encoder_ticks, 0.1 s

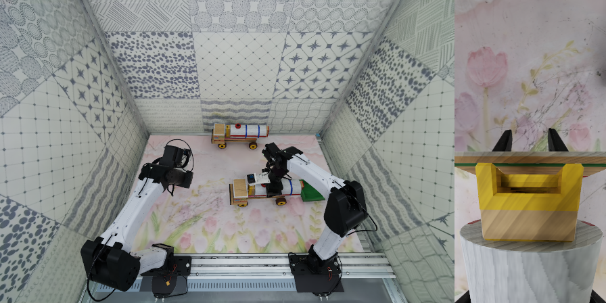R joints 25 101 84 -70 -10 -67, 292 -131 121, -3 18 -98, 100 5 -2, 76. L joints -14 71 69 -58 0 1, 297 230 204, 45 -14 -88, -28 -96 1, 33. Camera -112 59 894, 63 -1 -78, -1 -100 0
2337,3197,3000,1255,1936,1285,76,1885,2861,2832,1388,2044,2065,33

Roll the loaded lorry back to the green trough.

2328,3192,2990,1261,1944,1246,35,1885,2861,2832,1388,2044,2065,34
